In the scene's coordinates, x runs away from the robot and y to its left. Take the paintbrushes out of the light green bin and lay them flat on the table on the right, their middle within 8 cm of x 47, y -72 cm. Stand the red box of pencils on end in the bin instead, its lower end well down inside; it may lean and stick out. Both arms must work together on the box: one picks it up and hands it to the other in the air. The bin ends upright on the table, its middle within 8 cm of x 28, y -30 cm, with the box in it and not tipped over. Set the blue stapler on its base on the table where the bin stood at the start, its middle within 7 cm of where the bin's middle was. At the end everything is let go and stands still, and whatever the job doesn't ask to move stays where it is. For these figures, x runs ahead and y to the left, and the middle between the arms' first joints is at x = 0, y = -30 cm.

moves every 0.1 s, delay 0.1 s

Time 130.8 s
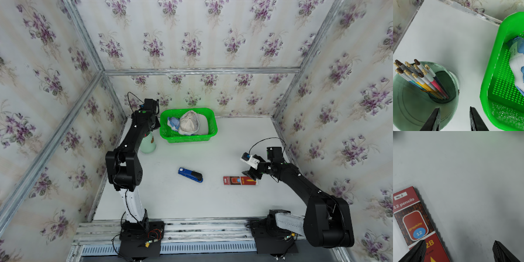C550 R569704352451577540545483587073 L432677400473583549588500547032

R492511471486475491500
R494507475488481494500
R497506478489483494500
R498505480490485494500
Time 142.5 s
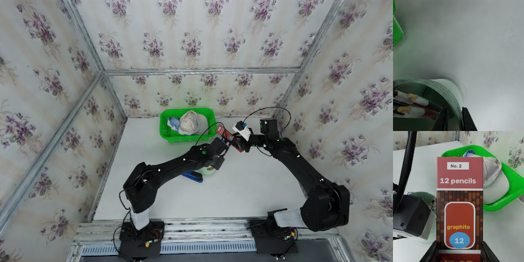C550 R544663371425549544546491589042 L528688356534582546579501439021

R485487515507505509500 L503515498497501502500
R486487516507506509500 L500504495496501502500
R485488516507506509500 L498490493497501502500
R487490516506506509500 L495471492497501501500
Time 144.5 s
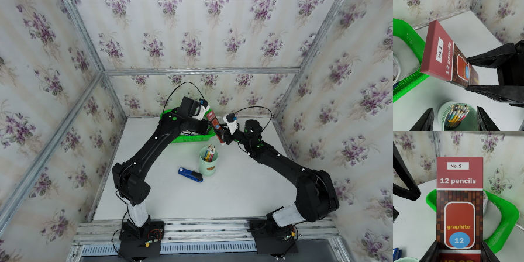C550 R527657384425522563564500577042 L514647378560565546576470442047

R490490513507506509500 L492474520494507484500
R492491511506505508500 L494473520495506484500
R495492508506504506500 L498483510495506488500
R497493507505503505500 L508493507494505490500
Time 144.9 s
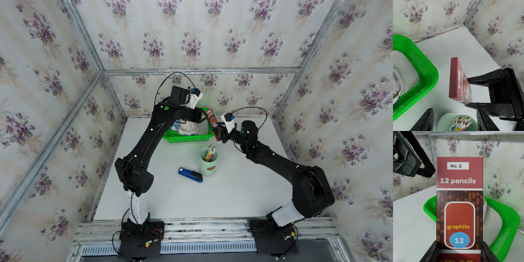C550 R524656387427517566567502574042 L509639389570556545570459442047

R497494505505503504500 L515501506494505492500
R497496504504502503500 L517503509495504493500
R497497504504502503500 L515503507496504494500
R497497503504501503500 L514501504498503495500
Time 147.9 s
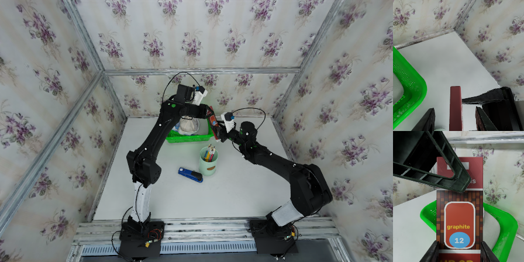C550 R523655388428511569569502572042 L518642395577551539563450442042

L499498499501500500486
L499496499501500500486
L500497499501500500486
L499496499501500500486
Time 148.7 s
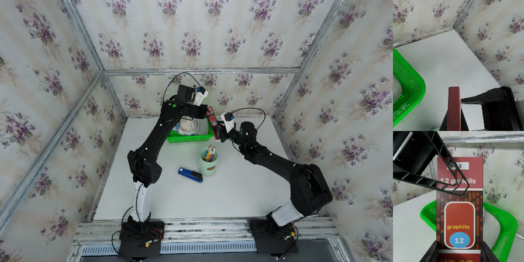C550 R523655388428511569569502572041 L519643395577551538563449442004

L499497500
L498497501
L498498501
R500498500501500500526 L499498500
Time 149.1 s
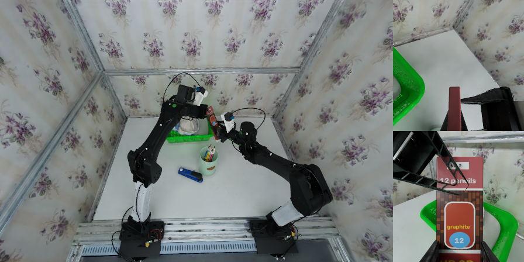C550 R523655388428511569569502572041 L519642395577551537563448442003

R500498500501500500526 L499498500
R500499500501499500517 L499498500
L500495499
L501494498
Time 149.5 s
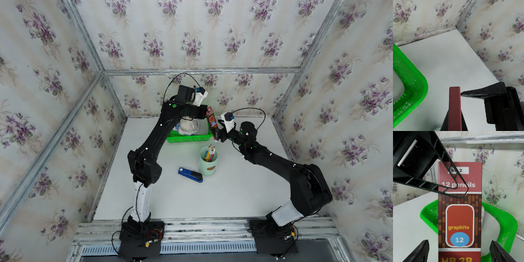C550 R523655388428511569569502572066 L518644396576553539565450442003

L501494498
R508500492 L501495498
R516500483499500499500 L501497499
R518505471496500496500 L493496496503501503498
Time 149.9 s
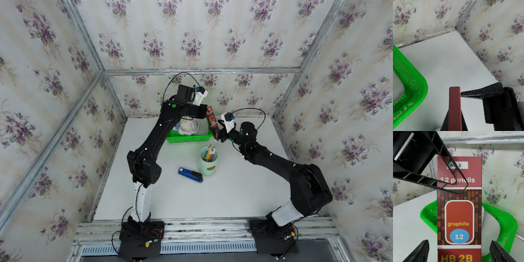C550 R524656388428511569569502572066 L518642395576552540564450442003

R519503465495499494500 L485495492506500507498
R511511463492499491500 L475492488510499512498
R504526464488499487500 L466491486513498515498
R499539466484500484500 L462490488514497517498
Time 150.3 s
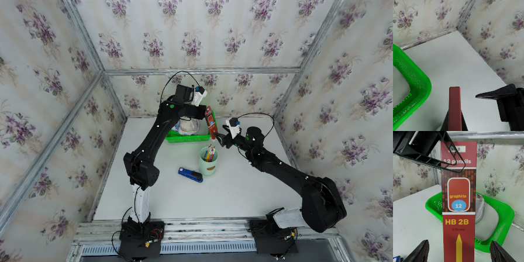C550 R529656378429516568569501572066 L515640392574553542566458438003

R498543468483500483500 L462495491513497518498
R502536476486501486500 L470502497509497515498
R505530481489502488500 L473508498507497514498
R505524483491502490500 L475510498506497514498
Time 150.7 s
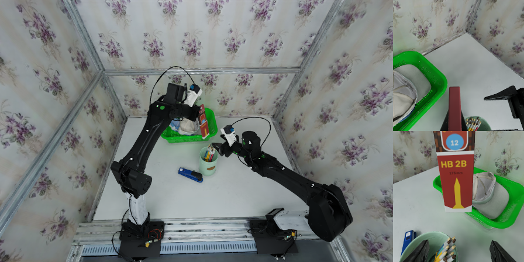C550 R527666369431536563568502573066 L505633387566555552571478433003

R503520483492501491500 L475508498505497513498
R503516485494501492500 L478503498506497511498
R504511489496501494500 L480502499505497509498
R505506492497501496500 L483504499504497508498
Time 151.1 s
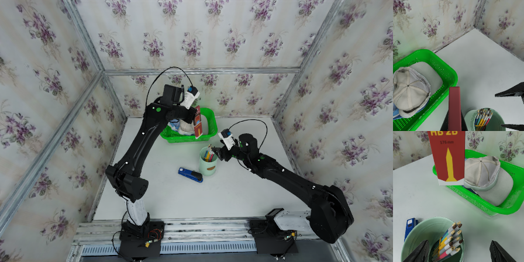C550 R526671366434543561569502573066 L501633386560557556574488433003

R505503495498501497500 L485504501503497507498
R504501495 L485505502503498507498
R503500496 L485504503503498507498
R503499496 L486504503502498506498
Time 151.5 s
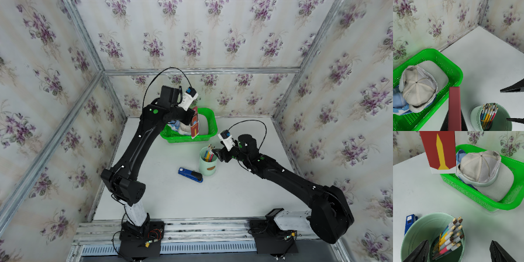C550 R527672365435546561569502572066 L498633384557557559574495433003

R502499497 L490504503501498505498
R501499498 L492506503500498504498
L493507503499498503498
L494507503498498503498
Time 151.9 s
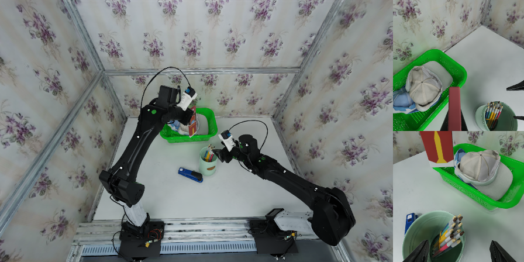C550 R528672364436547561569501572066 L496632384555557561575499433003

L495506503499498502498
L495506503498498502498
L495506503
L496505502
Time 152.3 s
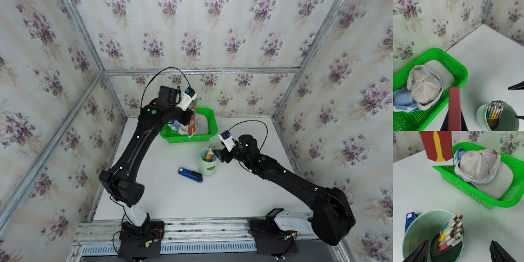C550 R528672364436547561569501572066 L495633384554558561575500434003

L498504502
L500503501
L501502502
L502501502
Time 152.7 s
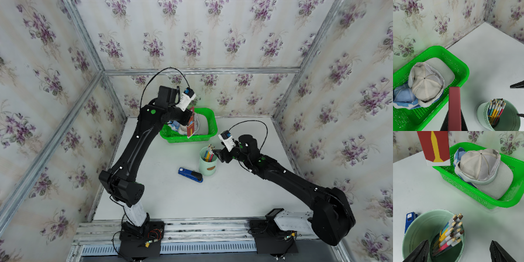C550 R528672364436547561569501572066 L494633384553559561576499435003

L502501502
L502501502
L502501502
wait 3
L501498500
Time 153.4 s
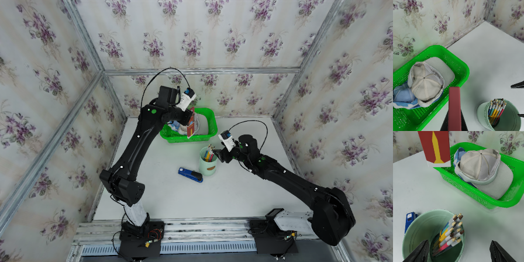C550 R528672364436547561569501572066 L494634385553560561576499435003

hold
hold
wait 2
R493507503500499500494
R487515506500497500494
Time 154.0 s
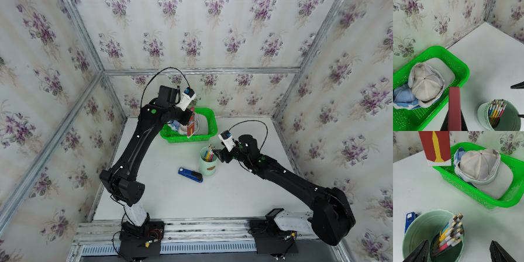C550 R528672364436547561569501572065 L494633385553559561576499435003

R481523512
R478530516
R479525516
R482517516
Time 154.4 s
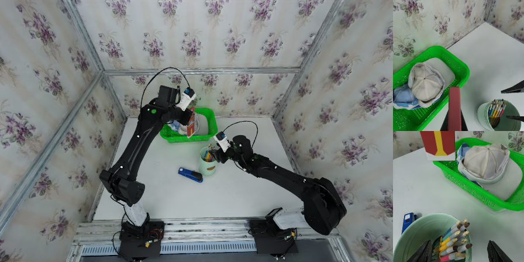C550 R522679367435549558567501574061 L494633385553559561576499435003

R489505513
R494498511503500502500
R496494508503500502492
R497495507502500502492
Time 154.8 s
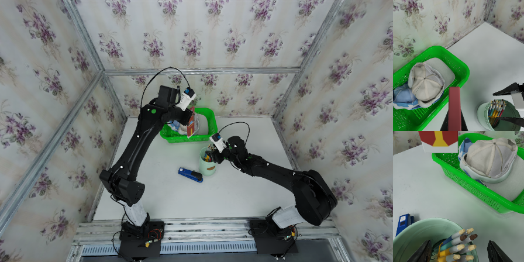C550 R519683369434548558566501575059 L494633385553559561576499435003

R498498505501500501484
R499500504500501501484
R499501503500500500484
R499501502499500500484
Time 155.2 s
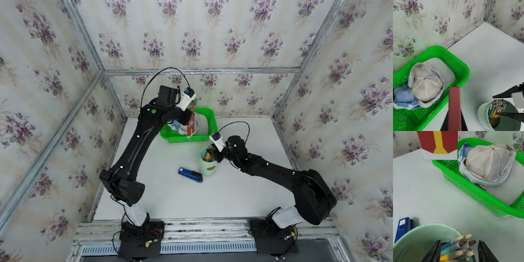C550 R518682370434547559566500575037 L494633385553559561576499435003

R500500502500500500484
R500501500499500500484
R500501499499500500484
R500501499499500500492
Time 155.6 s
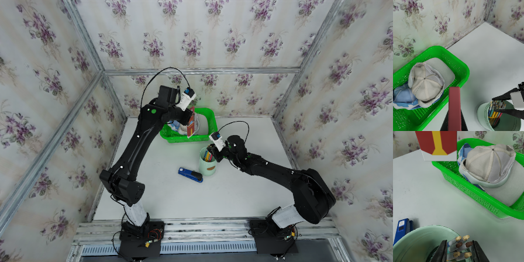C550 R518682370434547559566500575026 L494633385553559561576499435003

R500501499499500500492
R501488501499500500492
R502475503
R503453505
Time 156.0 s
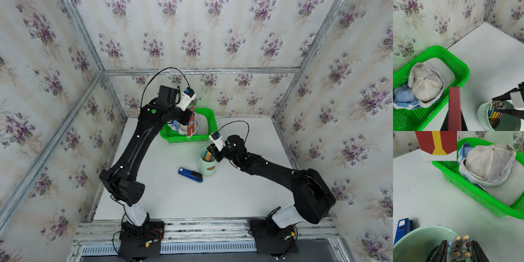C550 R518681370434548558566500575026 L494633385553559561576499435003

R505436506
R507426502
R507423497
R508428492
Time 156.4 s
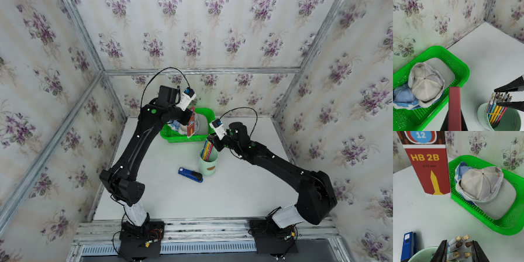C550 R517661375434545560567500574026 L494633385553559561576499435003

R508435491497499497490
R509451491496499497490
R507468492495499496490
R506496494493499495490
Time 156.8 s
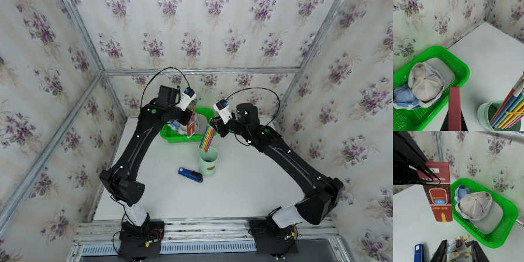C550 R518633375432540562567499574026 L494633385553559561576499435003

R504513496492499494490
R504517497493500495490
R503511498496500497490
R503502498
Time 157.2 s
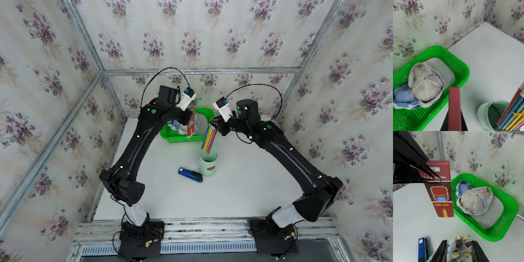C550 R518635374434547559567501575026 L494633385553559561576499435003

R502498499
R502497499
R501497499
R501497499
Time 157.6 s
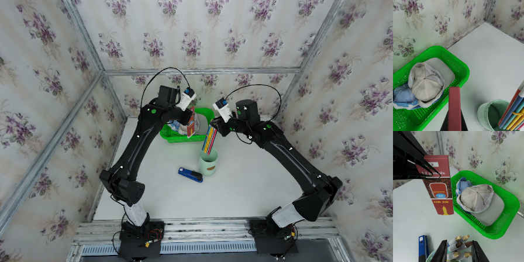C550 R519635374434548558567501574026 L494633385553559561576499435003

R501497499
R501497499
R501497499
R500497499
R500497499
R511495503503497495490
R522494507505495490490
R534496512506493484490
R538506514505491478490
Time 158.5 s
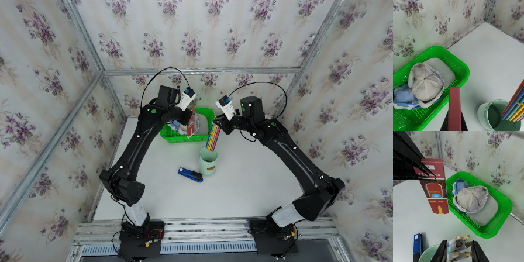C550 R524631376435547560566495575026 L494633385553559561576499435003

R537522513501488474490
R535534512498487472490
R534544510495487472490
R533546508494487472490
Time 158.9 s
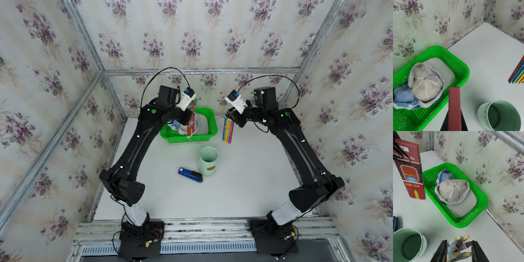C550 R537629382442555560557475578026 L494633385553559561576499435003

R531549506493487473490
R530550505492488474490
R529553505491489476490
R528555505490491476490
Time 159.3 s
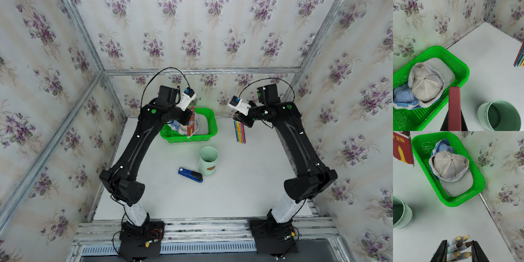C550 R548639386451569554542465584026 L494633385553559561576499435003

R528556506490492477490 L508501492
R527556506490493477490 L516502484501501500498
R528556506490493478490 L523502476
R529558505489494478490 L526497469502501499498
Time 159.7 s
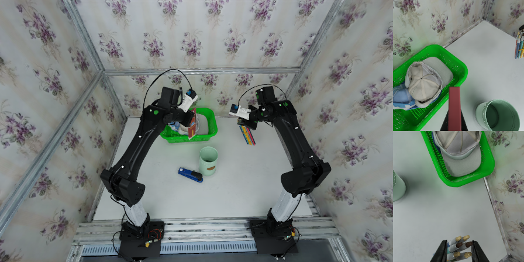C550 R555650389462580547528462588026 L498637383553561559575499434003

R530561505488495477490 L524487467504500498498
R530564504486495477490 L522484468505498497498
R531564503486495477490 L522486470505498497498
R532563502486495477490 L522490471504497498498
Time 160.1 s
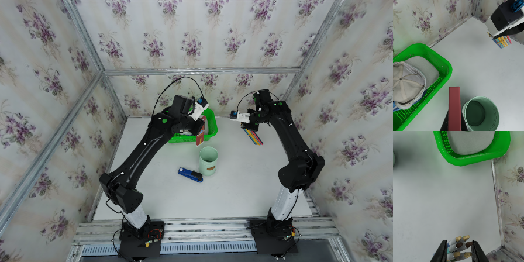C550 R563662392475587542516461591026 L508637372556561556571499430003

R532562501486495477490 L521496473503497498498
R532561501487495477490 L520500475503497498498
R532561502487495477490 L511511482503496498498
R533561502487495476490 L504519490504495498498
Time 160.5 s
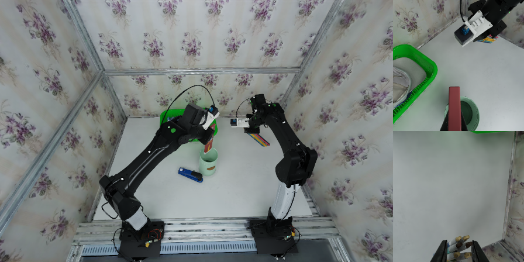C550 R570675395490593535505466594026 L518640363557561554569499428003

R533559503488495476490 L498525498504495497498
R534559501488495476490 L497525502505496496498
R534558500487495477490 L497522504506496495498
R534558500487495477490 L498520504506497495498
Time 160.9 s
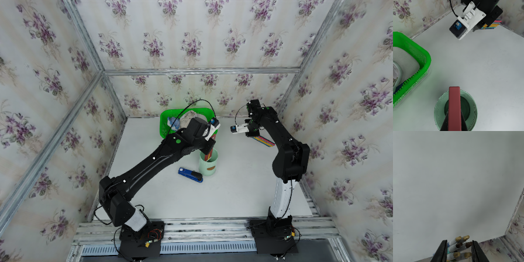C550 R578688398507595529494471596025 L519655360555564554570499429003

R533559499487495478490 L499518505507497494498
R531560496485495479490 L499518505507497494498
R527560494484496482490 L499520504507498495498
R524561493483496484490 L499520504506498495498
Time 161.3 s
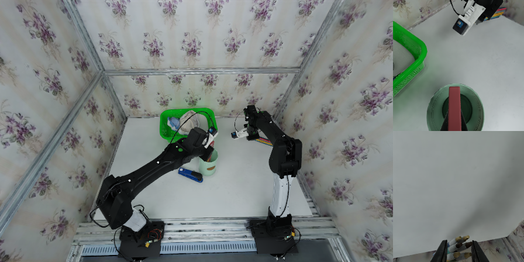C550 R585701401521595524485479597025 L519668360555564554571499429003

R519557490483497487490 L500518504507498495498
R515551489484498489490 L501518505507498495498
R512542489486498491490 L501513505506498495498
R510536489487499493490 L501509505506498496498
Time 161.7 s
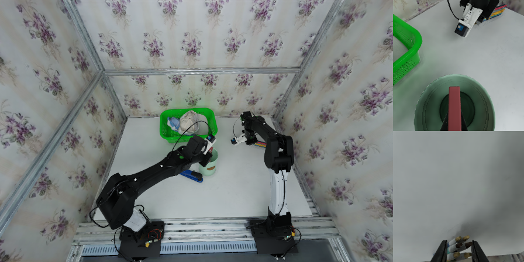C550 R588716402528595515481490598025 L518679359555563555571499430003

R509527487488499494490 L502501505505498496498
R508521486489499495490 L501499505504498497498
R507518482489500496531 L500498504503498498527
R506518481489500496531 L499499503502498499528
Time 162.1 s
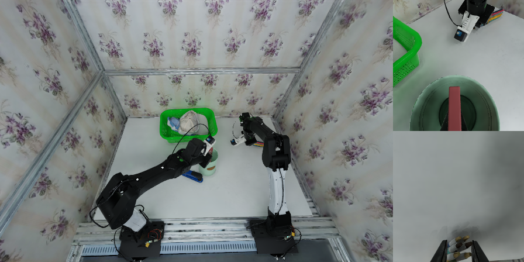C550 R589719404530594514480492598036 L519680361557558558571500430010

R505518481489500496520 L498502501501498500519
R505518481489500496500 L497504500
R505516482490500497500 L497505500
R504511486493500497500 L498504499
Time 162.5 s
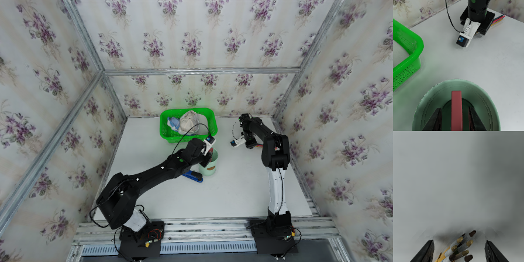C550 R590722401532594509480498598055 L519680361557557559572500430029

R503505491496500498500
R503493492496500499500
R502481493497500499500
R504463494503502504533 L500487500
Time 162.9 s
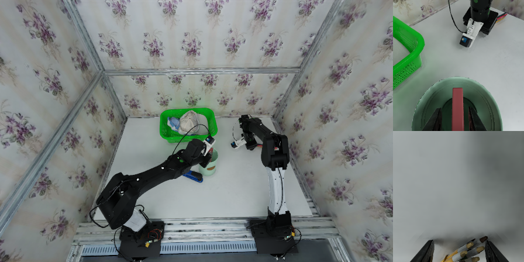C550 R590722400533594506480501598055 L518681361556558559572500431029

R506448496509505508533 L500474500
R509442494515508513517 L493463497499506503535
R509436494520510516500 L487453494500512504535
R505444496521510517500 L478461487500520507519
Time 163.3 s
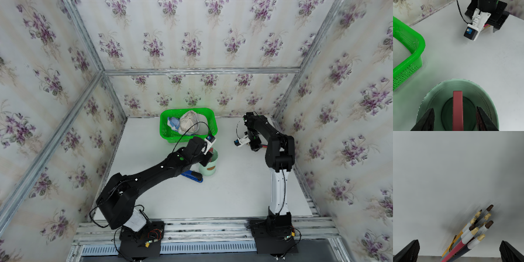C550 R594712397529595508485497599088 L518677361556559558571501430054

R501454501521509516500 L471474483499525509500
R495471505515506512500 L470488479498529511500
R492482507511503509500 L473494475497531512500
R491487509508501506500 L475496473497533511500
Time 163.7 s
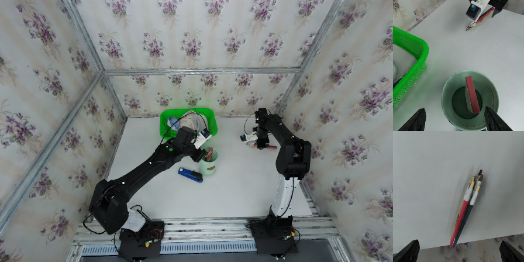C550 R597702394519596518495482598088 L508670360561566545555506417064

R492488507507501505500 L477495473498534510500
R493487506507501504500 L479501474498534510500
R494487506507501504500 L481510475497534510500
R495487505506501503500 L483520475495534510500
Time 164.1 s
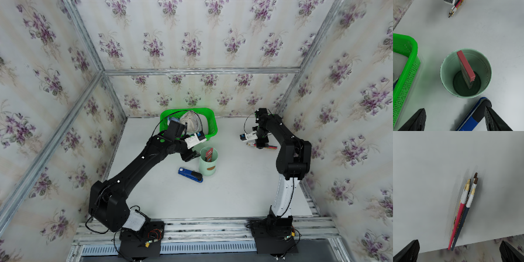C550 R597702395518596520496481598088 L501669356563572530534510406064

R497488504505500502500 L484524476495534510500
R498492502503500501500 L486527478495533509500
R499497501 L488529479496533508500
L488531481496532507500
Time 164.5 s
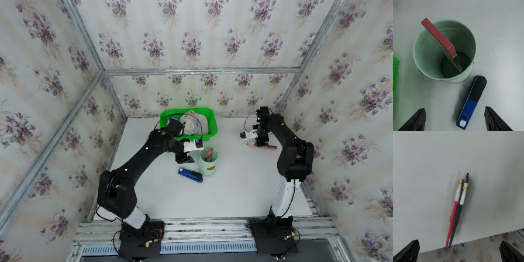C550 R596698396515596524497476597088 L496680352557582507501508400064

R500502499 L488530482496531506500
R501502499 L491517486497524503500
R501502499 L492514488498521502500
R501502499 L492511489498519502500
